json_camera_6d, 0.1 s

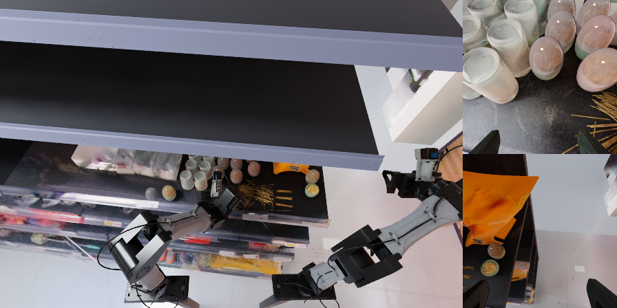R 521 61 770, -2 -38 93, 100 2 3, 92. L -55 149 981, -9 -28 96, 100 -5 8, 72. Camera 981, 1 -56 -83
{"right": {"position": [0.521, 0.061, 0.770], "rotation": [0.027, -0.926, -0.376, 0.999, 0.016, 0.033], "gripper": 0.092}, "left": {"position": [-0.055, 0.149, 0.981], "rotation": [-0.029, -0.960, -0.280, 0.995, -0.053, 0.081], "gripper": 0.072}}

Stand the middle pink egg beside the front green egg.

{"right": {"position": [0.521, 0.061, 0.769], "rotation": [0.027, -0.926, -0.377, 0.999, 0.016, 0.033], "gripper": 0.092}, "left": {"position": [-0.025, 0.133, 0.984], "rotation": [-0.077, -0.945, -0.317, 0.988, -0.114, 0.101], "gripper": 0.073}}
